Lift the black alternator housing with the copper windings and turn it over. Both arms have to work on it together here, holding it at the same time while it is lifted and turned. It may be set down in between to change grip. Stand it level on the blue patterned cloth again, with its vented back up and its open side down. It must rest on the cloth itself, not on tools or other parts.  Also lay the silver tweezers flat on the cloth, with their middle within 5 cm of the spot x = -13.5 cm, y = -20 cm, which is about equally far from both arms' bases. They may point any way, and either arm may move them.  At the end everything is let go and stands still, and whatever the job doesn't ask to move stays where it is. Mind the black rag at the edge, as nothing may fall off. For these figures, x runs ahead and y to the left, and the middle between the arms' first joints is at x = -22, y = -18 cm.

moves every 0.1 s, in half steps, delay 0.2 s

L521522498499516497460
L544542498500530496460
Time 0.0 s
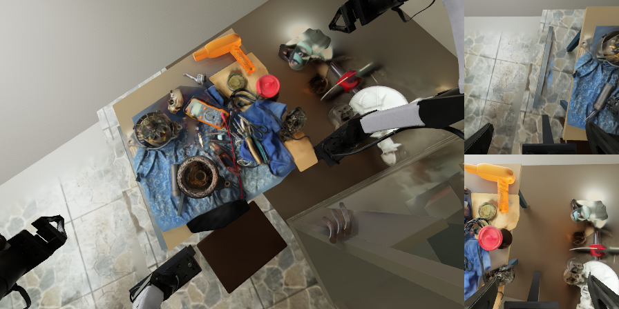C578 R576624364472589536580502560092 L394623232472587540580498560092

L562554498503542495460
L569550502508548497477
L552530504510538498489
L552534509510540498500
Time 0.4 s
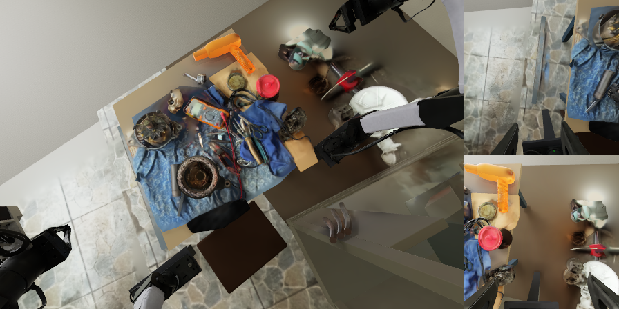C578 R576624364472589536580502560092 L400632231480589540586497550036

L555542511513542497500
L553538507510538498500
L556538509513540497500
L560544511514542498500
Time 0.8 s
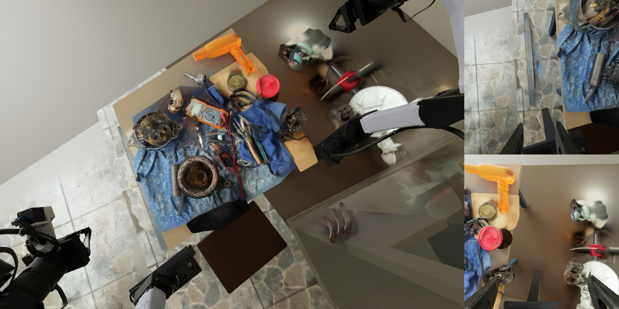C578 R576624364472589536580502560092 L408640231490589545594494534030

L558542510513538497500
L559542512514540498500
L559548512517540498500
L558548510515538497500
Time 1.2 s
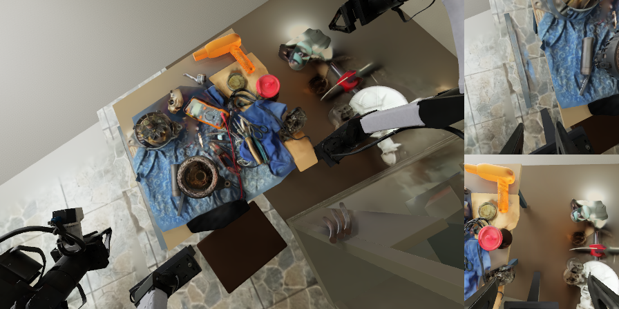C578 R576624364472589536580502560092 L415648231499587549598492518030

L561548509517538498500
L562552511519538498500
L562554510518536496500
L562558510518536496500
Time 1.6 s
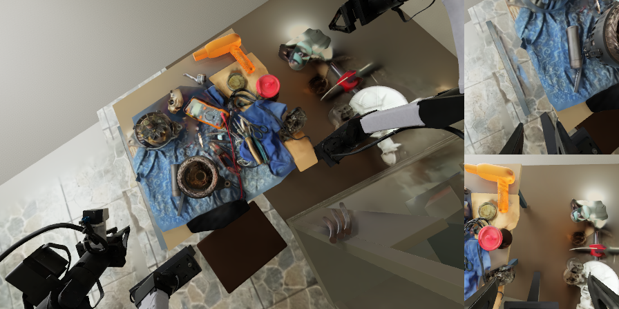C578 R576624364472589536580502560092 L424658232508585552600491500030

L562560510518534496500
L563562508518534496500
L546536506513524496500
L546536508512522495500
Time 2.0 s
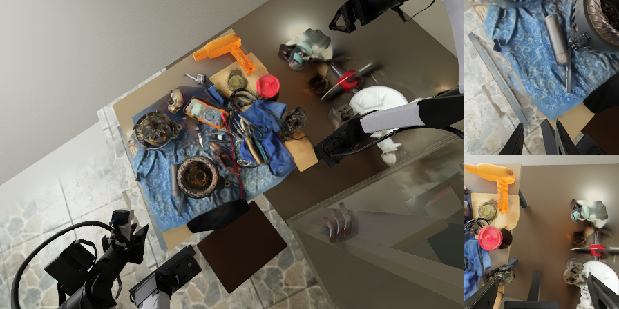C578 R576624364472589536580502560092 L432670233517581556598491483030

L545538514513520496500
L549546510510520494500
L542540506508514493500
L531522505506508492500
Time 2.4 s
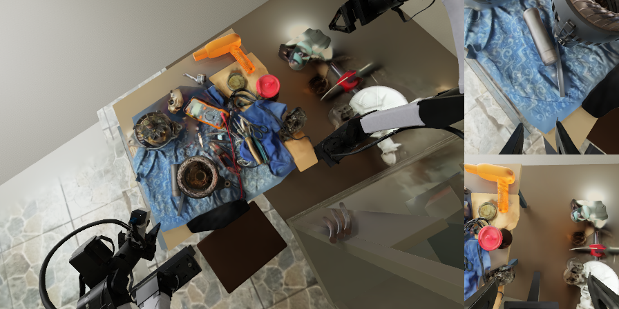C578 R576624364472589536580502560092 L439678235523578558596493471030

L527516505506506492500
L524514510506504492500
L527516509505504491500
L525514508505502491500
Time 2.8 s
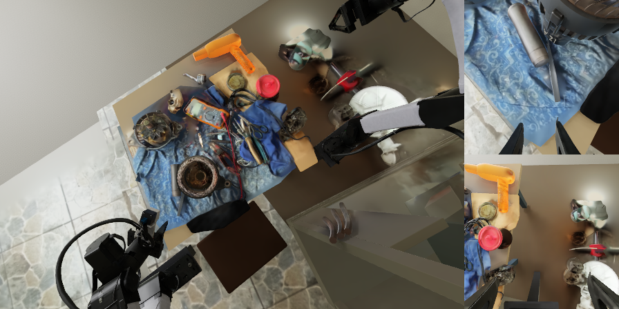C578 R576624364472589536580502560092 L442682236526576559594494467030

L521512507504502493500
L520512506504500493500
L518512505503500495500
L516512504
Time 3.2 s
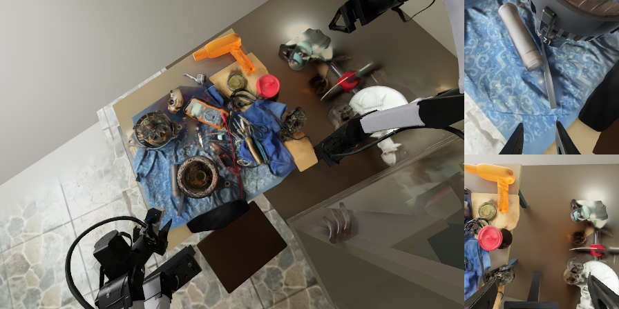C578 R576624364472589536580502560092 L445685237528575560593494465030

L512508504
L506504501
hold
hold
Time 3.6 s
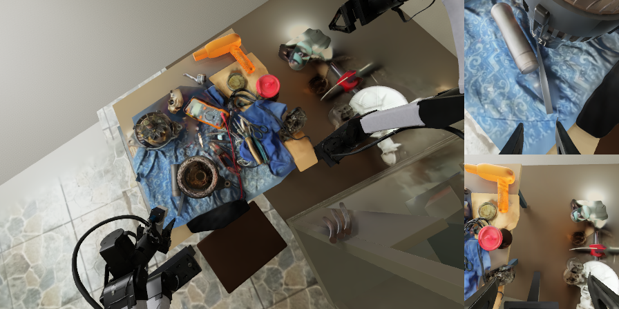C578 R576624364472589536580502560092 L447686238529574561593492464030

hold
hold
hold
hold
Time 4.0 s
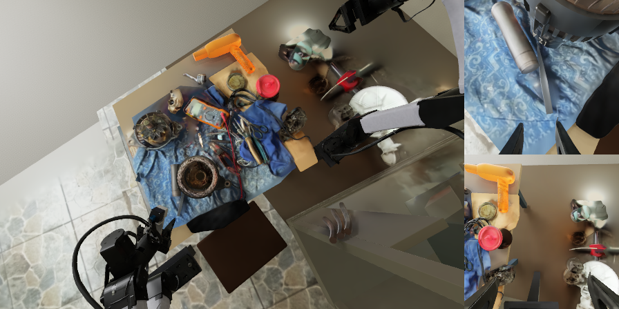C578 R576624364472589536580502560092 L447687238529574561593492465030

hold
hold
L511512513501488498500
L522520523501476498500
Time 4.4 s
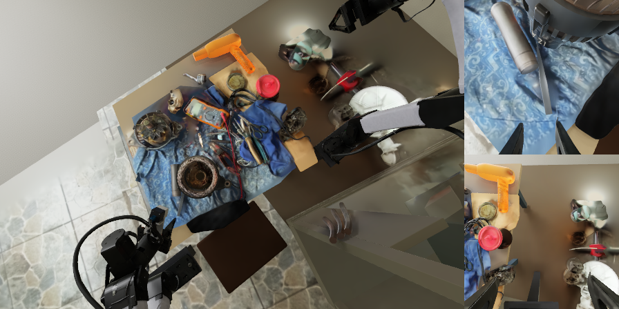C578 R576624364472589536580502560092 L447687238529574561593492465030

L518524514495472497500
L502528510489466495500
L491528513492468498500
L494528512492474498500
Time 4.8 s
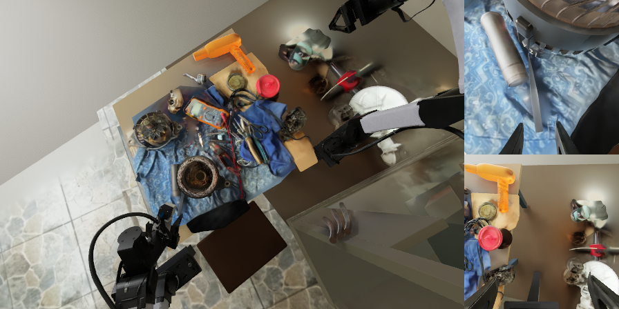C578 R576624364472589536580502560092 L452688241527571565594493467030

L494530508489478499500
L491522504491484500500
L491520504493488501500
L493516505496492503500
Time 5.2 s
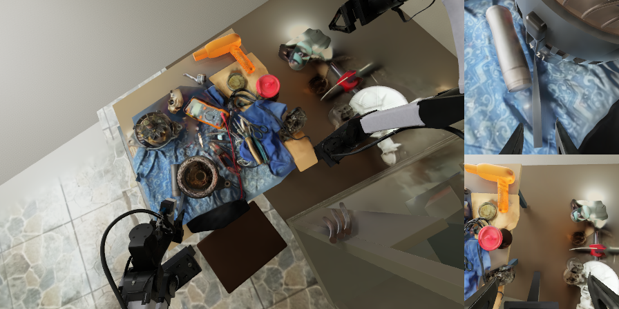C578 R576624364472589536580502560092 L452691244522572566597491477030

L496518507495494502500
L496520507495496502500
L496518503495496502500
L496512498
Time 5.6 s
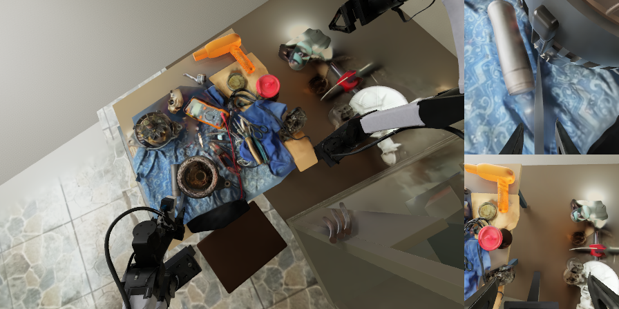C578 R576624364472589536580502560092 L452693245520572566598491480030

L495506497
L494504499
L494504499
L494504499
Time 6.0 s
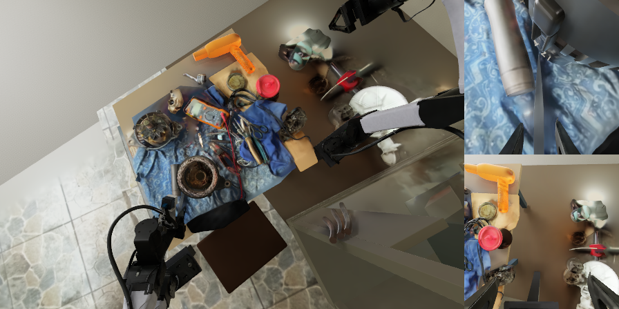C578 R576624364472589536580502560092 L452695246520573565598490481030

L496504500
L496504500
L496504498
L496504498
L496504498
L499502497
L499502497499500502470
L499502497499500502470
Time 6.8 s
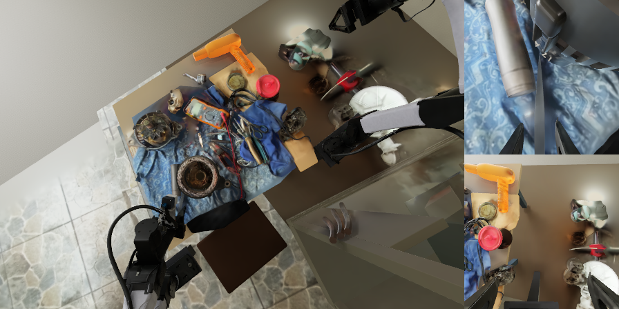C578 R576624364472589536580502560092 L452695246520573566598491481030

L501502498500500500491
L501502498498502499490
L501502498498502499490
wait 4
L497470476
L493438456
L493404449
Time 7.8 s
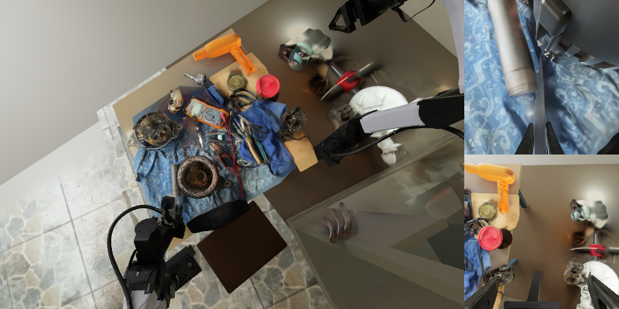C578 R576624364472589536580502560092 L452695245519574564598491481011

L495370466518506500490
L507342481526512502490
L518338482526516502490
L537344485524518501490
